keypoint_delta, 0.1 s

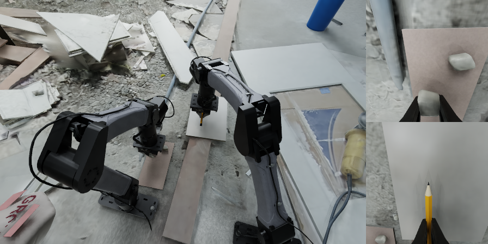R 74 636 506, -4 100 7, 99 5 -15, 7. L -124 681 354, -2 100 -5, 98 1 -19, 24. Camera 709, -1 80 59, 100 1 0

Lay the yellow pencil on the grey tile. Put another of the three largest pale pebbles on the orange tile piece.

R500518504519501500506499501 L501511500483500512524501504
